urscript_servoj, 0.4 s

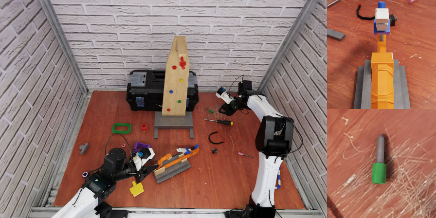R joints -4 129 109 -46 -23 -43, 539 -279 79, 40 36 -85, 68 -73 1, 33. L joints -30 40 18 -4 30 14, 187 98 155, 42 -83 -38, -89 -45 0, 35. Camera -116 65 887, 63 -1 -78, 1 -100 1
servoj([-0.0652, 2.2550, 1.9066, -0.8031, -0.3938, -0.7448]) # right
rq_move(163) # right
servoj([-0.5203, 0.6936, 0.3143, -0.0744, 0.5266, 0.2466]) # left
rq_move(159) # left

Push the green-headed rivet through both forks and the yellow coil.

servoj([-0.0328, 2.3031, 1.9197, -0.7528, -0.3700, -0.6868]) # right
rq_move(161) # right
servoj([-0.5164, 0.6972, 0.3161, -0.0779, 0.5268, 0.2431]) # left
rq_move(156) # left
